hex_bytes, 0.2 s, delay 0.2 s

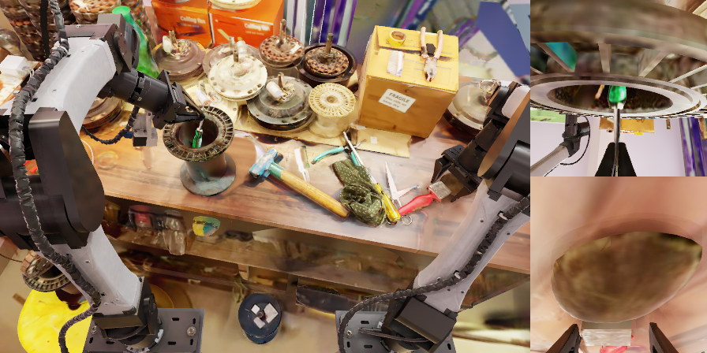R 419 668 408, -21 97 -13, 50 0 -87, 57. L -130 495 471, 67 71 21, -35 5 94, 4. Camera 686, 0 84 55, 100 -1 0

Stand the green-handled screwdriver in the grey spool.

80080080080080080060282780382F8148097EDFFF
